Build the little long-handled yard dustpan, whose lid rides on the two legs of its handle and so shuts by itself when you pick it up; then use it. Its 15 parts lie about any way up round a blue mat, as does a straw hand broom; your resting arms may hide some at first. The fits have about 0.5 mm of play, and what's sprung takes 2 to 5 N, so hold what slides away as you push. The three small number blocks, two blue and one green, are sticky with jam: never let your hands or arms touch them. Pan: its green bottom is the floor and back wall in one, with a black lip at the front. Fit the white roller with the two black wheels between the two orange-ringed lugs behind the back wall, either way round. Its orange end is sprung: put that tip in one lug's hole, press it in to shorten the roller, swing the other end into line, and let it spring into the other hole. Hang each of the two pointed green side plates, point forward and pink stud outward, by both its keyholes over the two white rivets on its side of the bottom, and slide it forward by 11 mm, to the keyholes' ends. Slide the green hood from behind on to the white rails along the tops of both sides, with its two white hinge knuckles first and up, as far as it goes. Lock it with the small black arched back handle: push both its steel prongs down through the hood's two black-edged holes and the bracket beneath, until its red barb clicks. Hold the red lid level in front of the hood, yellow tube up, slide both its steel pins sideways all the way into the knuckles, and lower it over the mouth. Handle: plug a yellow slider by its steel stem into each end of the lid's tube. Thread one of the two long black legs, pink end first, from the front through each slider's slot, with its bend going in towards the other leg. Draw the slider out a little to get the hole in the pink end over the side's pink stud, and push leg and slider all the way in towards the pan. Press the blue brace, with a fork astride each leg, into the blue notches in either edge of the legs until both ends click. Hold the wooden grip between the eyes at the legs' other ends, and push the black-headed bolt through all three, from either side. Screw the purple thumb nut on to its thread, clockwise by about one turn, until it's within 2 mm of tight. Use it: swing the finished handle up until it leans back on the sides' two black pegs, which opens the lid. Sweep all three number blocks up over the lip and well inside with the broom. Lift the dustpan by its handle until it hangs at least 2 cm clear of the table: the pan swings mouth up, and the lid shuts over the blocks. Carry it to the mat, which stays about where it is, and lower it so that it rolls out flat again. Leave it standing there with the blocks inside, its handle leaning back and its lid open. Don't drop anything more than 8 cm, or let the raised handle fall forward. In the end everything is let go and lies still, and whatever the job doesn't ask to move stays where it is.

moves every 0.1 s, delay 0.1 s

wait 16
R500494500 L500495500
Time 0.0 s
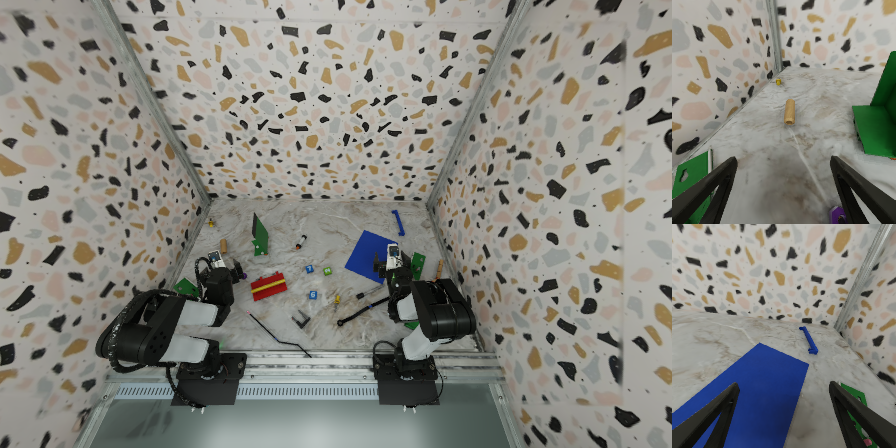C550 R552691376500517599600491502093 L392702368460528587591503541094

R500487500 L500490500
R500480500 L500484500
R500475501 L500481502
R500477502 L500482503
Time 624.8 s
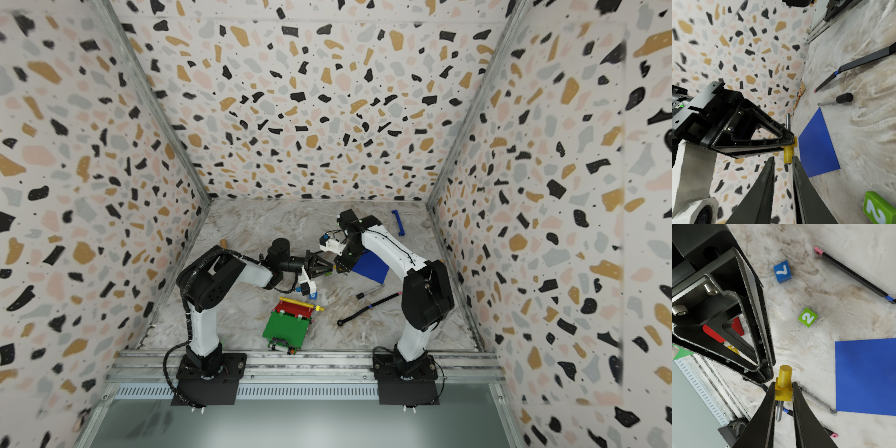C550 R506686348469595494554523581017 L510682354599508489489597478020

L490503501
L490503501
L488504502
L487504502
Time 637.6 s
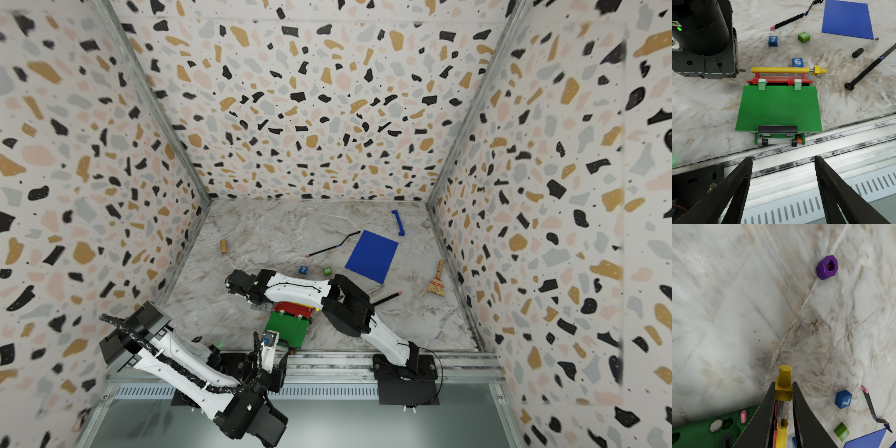C550 R443711332484593534519469593017 L461698293521564574597493478063

R500502500 L494496505503499502500
L494497505503499502500
L494497505503499502500
L494497505503500503500
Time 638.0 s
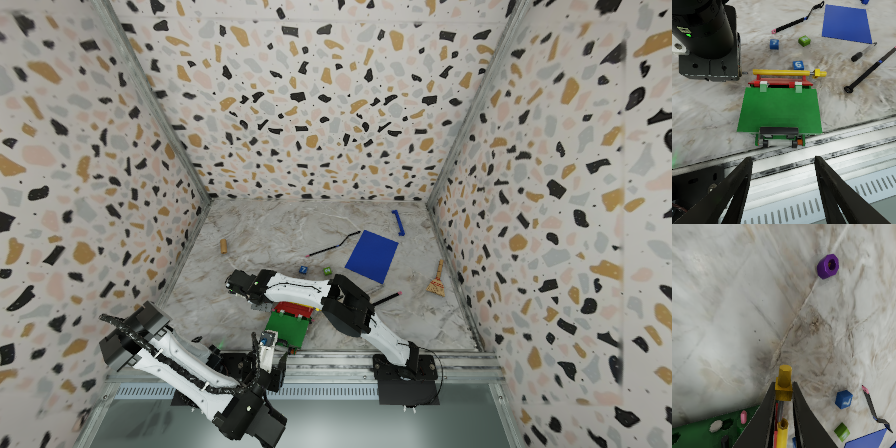C550 R443711332484593534519469593017 L461697293521563575597492479063

L494497505503500503500
L494498504503500503500
L494498504503500503500
L494498504502500503500
L494498504502500503500
L494498504503500503500
L494498504503500503500
L494498504502500503500
L494498505503500503500
L494498505503500503500
L494498505502500503500
L494498505502500503500
L494498504502500503500
L494498505503500503500
L494498505503500503500
L494498504503500504500
L494498504502500504500
L494498504502500504500
L494499504502500503500
L494499504502500503500
L494499504502500503500
L494499505502500504500
L496502511503501503500
L497505516503501503500
L497507518504502502500
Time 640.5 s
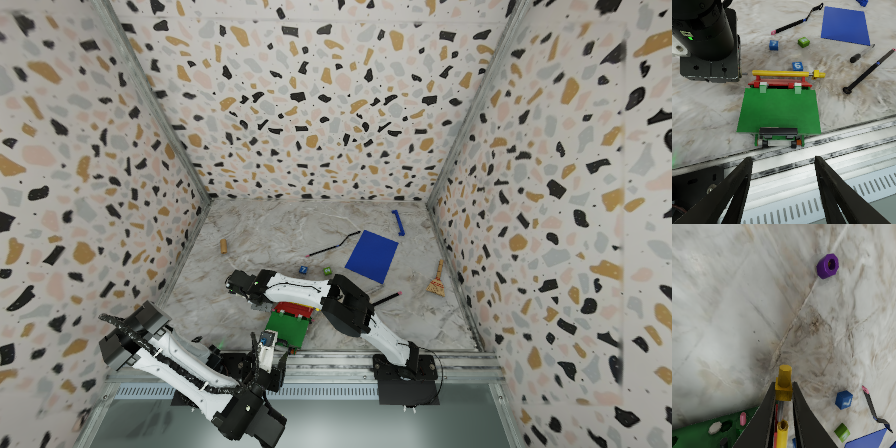C550 R443711332485593534519469593017 L462696293522562575597491478063

L496509518504502503500
L497510515504502504500
L497509513503502504500
L497509512503501504500
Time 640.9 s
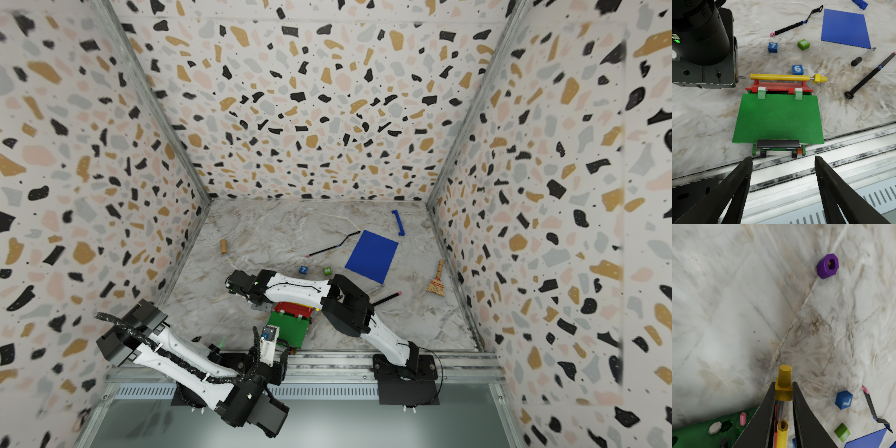C550 R443711332485593534519469593017 L462698297523562575597490478063

L496509512503501504500
L496509513503501504500
L495508512503501504500
L494506509502501504500
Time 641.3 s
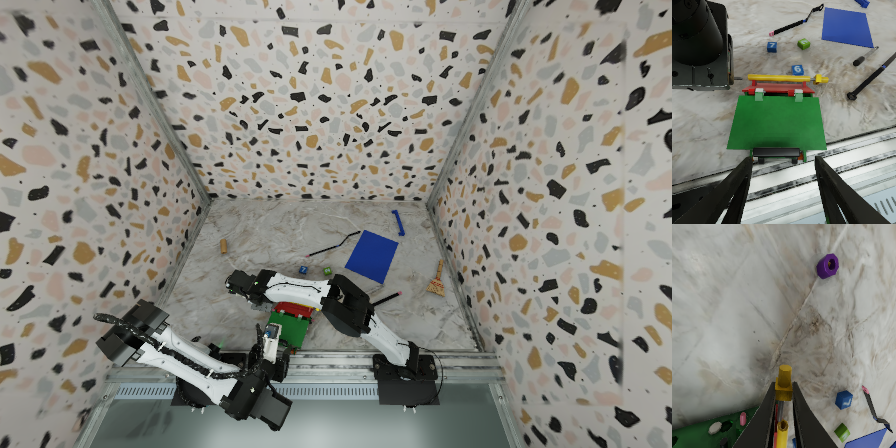C550 R443711332485593534519469593017 L463700299523561576597491478063

L494504507502501504500
L494503507502501504500
L493504507502500504500
L493504506502500503500
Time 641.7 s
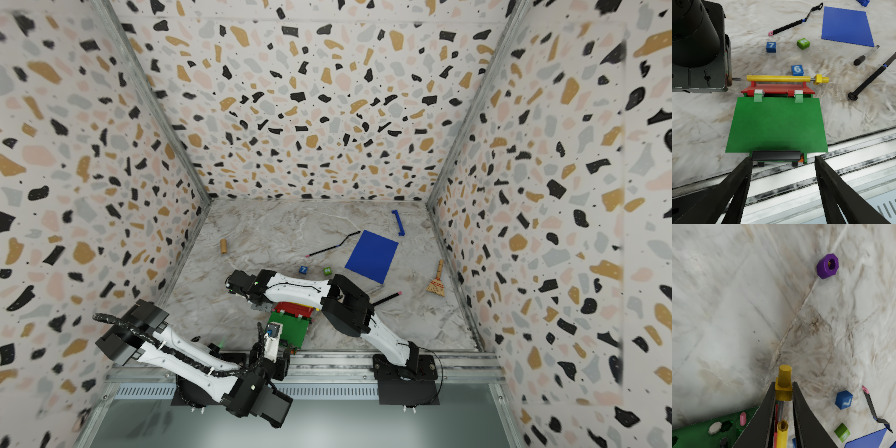C550 R443711332485593534519469593017 L463700300523561575597491477063

L493504506502500503500
L493504506502500503500
L493504506502500503500
L493504506502500503500
L493503506502500503500
L494502505502500503500
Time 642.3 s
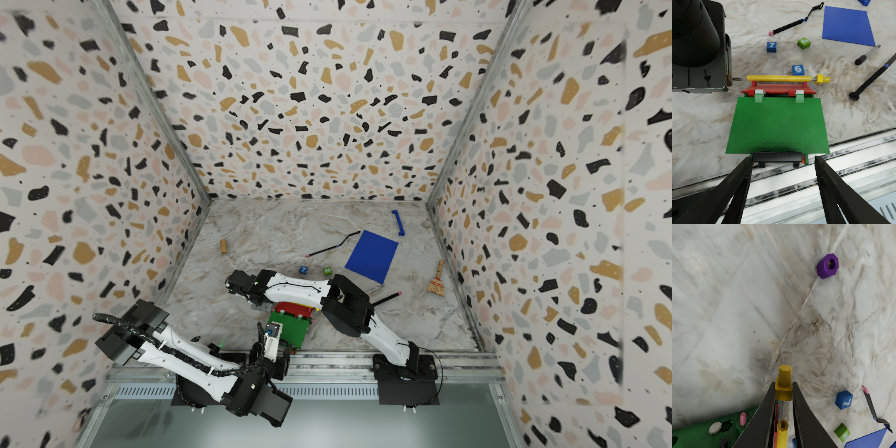C550 R443711332485593534519469593017 L463701300523561576597492477063

L496501503
L497501503
L497501503
L497501503
L497501503
L497501503
L497500502
L497500501
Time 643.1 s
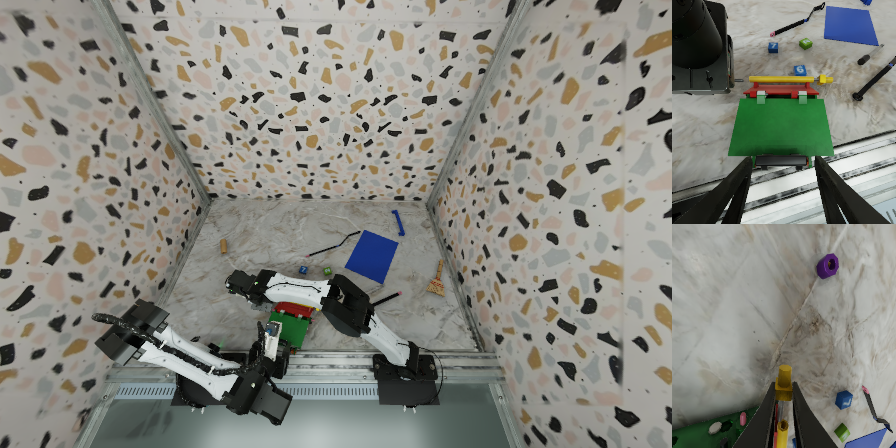C550 R443711332485593534519469593017 L462701301522561576597493477063

L497500501
L497500502
L497500501
L497500501
L497501502
L497500502
L497500501
L497500501
L497500501
L497500501
L497500501
L497500501
L497500501
L498500501
L498501501
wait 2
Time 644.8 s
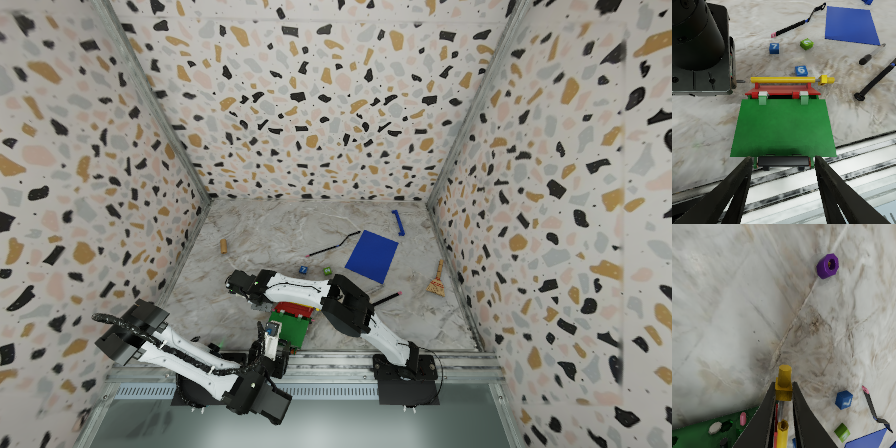C550 R443711332485593534519469593017 L462701301522561576597494477063

L500500500500500500460
L500500500500500500460
L500500500500500500460
L500500500500500500460
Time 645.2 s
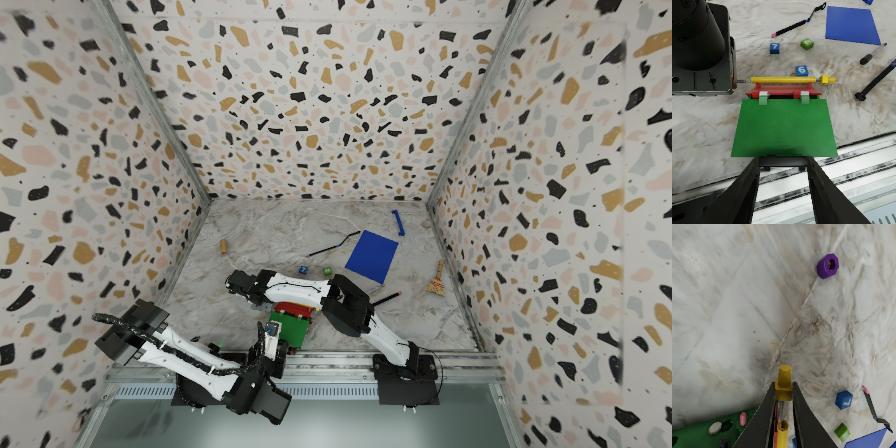C550 R443711332485593534519469593017 L462701301522561577597494477047

L500500500500500500460
hold
R503501501500499500490
R506502501500498500490
R508502501500497501490
R507498500500496501490
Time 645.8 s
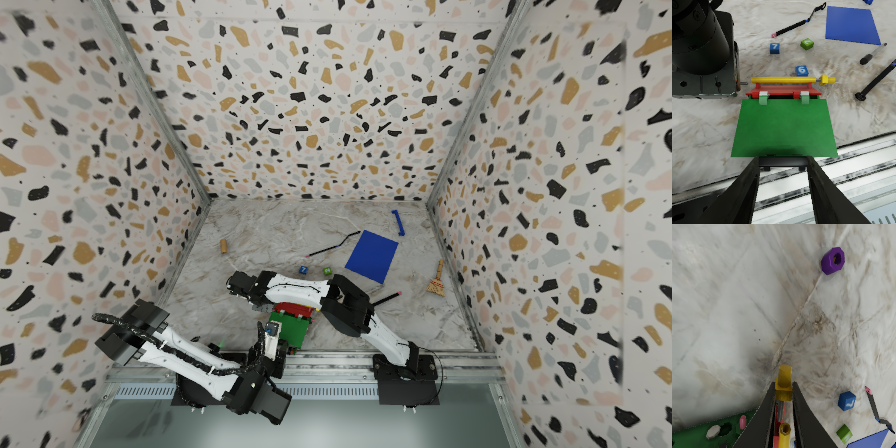C550 R444714332486593534518469593017 L462701301522561577597494477047

R503489502500496504490
R501484500500497504490
R500483498500497504490
R500482498500498504490
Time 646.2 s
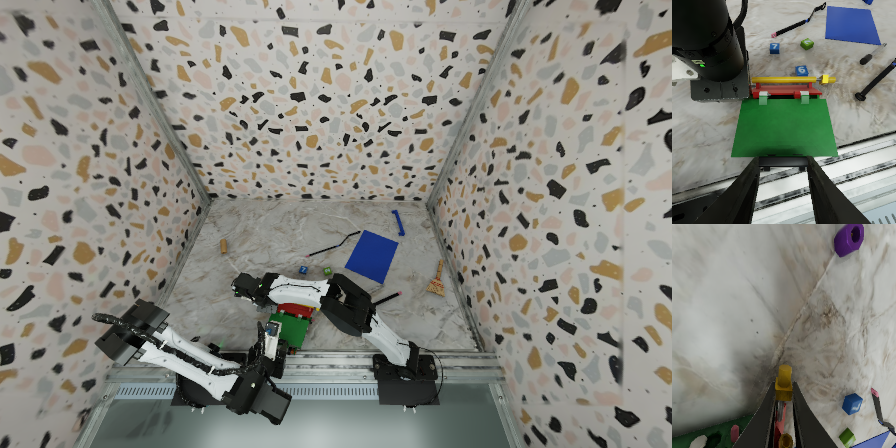C550 R446717333487593534516468593017 L462701301522561577597494477047

R500483498500498504490
R499483498499498504490
R499483498499498503490
R499483498499498503490
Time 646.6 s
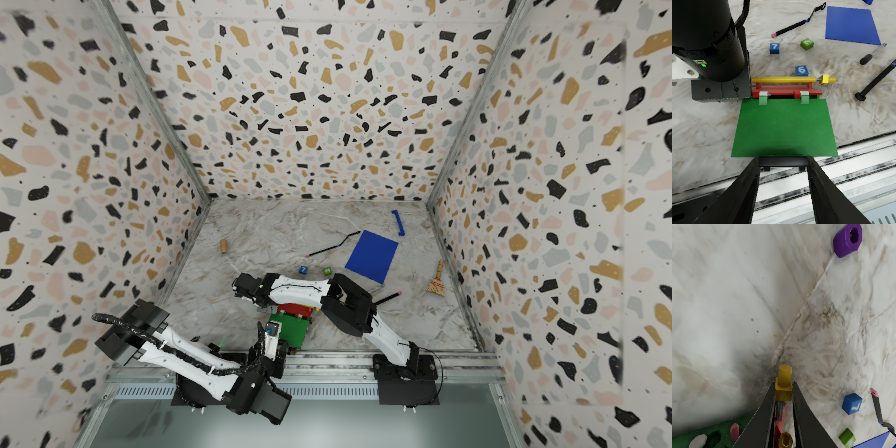C550 R447717333486593534516468593017 L462701301522561577597494477047

R499483498499498503490
R499483498499498503490
R499483498499498503490
R499483498499498503490
R499484498499499503490
R500488499
R501495500
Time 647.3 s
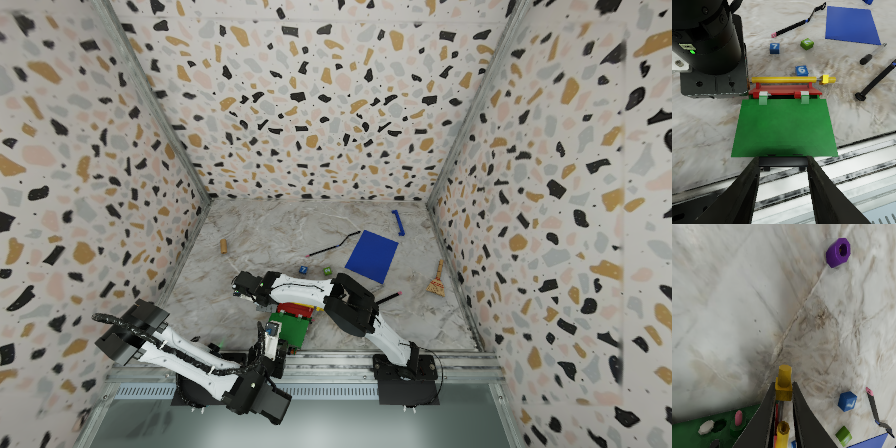C550 R446714332484593533515469594017 L462701301522561577597494477047

hold
R502502500
R502501500
R502501500
R502501500
R502501500
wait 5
R503500501501501499490
R504499502501501498490
R505499503
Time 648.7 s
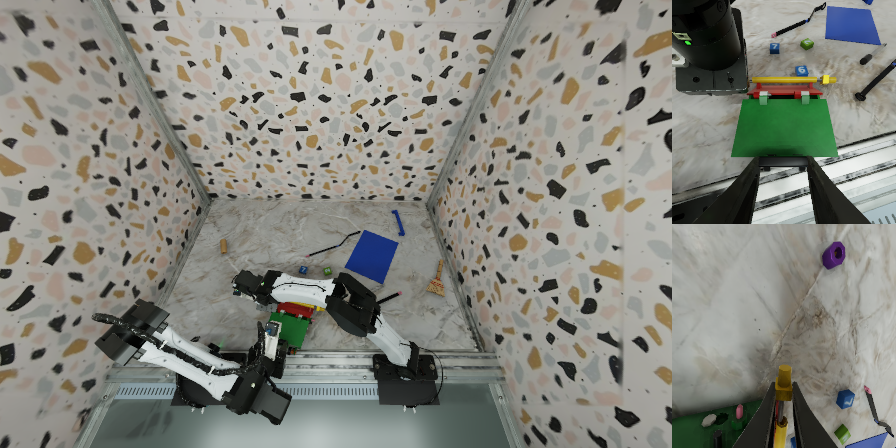C550 R446712332483593533516469594017 L462701301522561577597494477047

R505498503
R505498504
R505498504
R504498502
R502498500
R502499500
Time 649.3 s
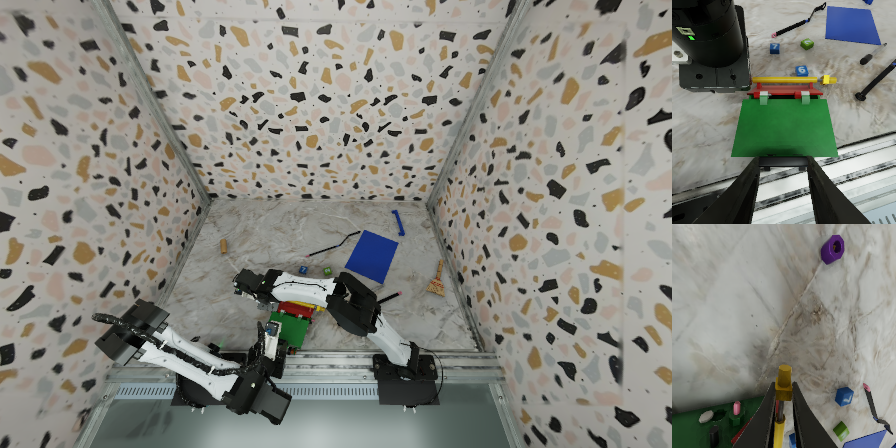C550 R448712332484593533516470594017 L462701301522561577597494477047

R501501502
R501500502
R501500501
R502499501
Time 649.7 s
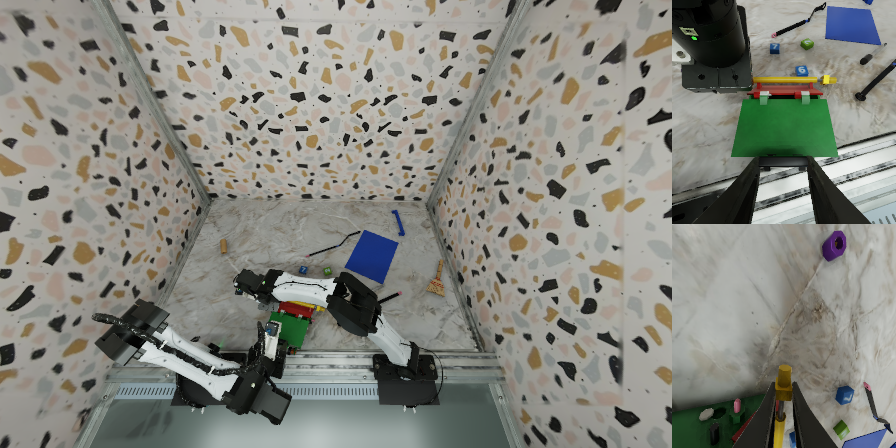C550 R448712332485593533516470594017 L462701301522561577597494477047

R501499501
hold
R499499502
R499499502
